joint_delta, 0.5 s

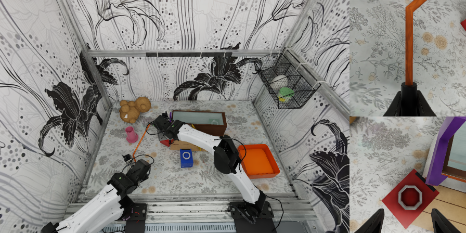R joints 53 135 121 -49 22 36, 388 109 114, 56 12 -82, 21 -98 0, 67. L joints -40 37 23 -50 -20 -62, 165 251 76, 54 3 -84, 39 -89 22, 17. Camera -146 69 908, 64 -1 -77, -2 -100 0

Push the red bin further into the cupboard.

R481548513538494488499 L500500500500500500483
